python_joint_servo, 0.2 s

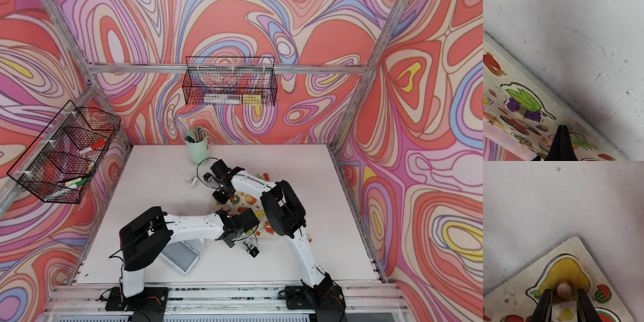R joints 40 132 103 -41 -5 -13, 393 40 24, 20 29 -94, 80 -60 -1, 25. L joints -62 112 71 -33 -17 78, 233 -35 23, 38 -10 -92, -60 73 -32, 0. Camera -127 -48 895, 65 -1 -76, -1 -100 0
right.servo_j([0.696, 2.306, 1.796, -0.714, -0.090, -0.227])
right.gripper.move(0.025)
left.servo_j([-1.087, 1.957, 1.240, -0.572, -0.303, 1.362])
left.gripper.move(0.000)

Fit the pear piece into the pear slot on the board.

right.servo_j([0.709, 2.299, 1.799, -0.719, -0.088, -0.214])
right.gripper.move(0.027)
left.servo_j([-1.085, 1.962, 1.242, -0.579, -0.298, 1.367])
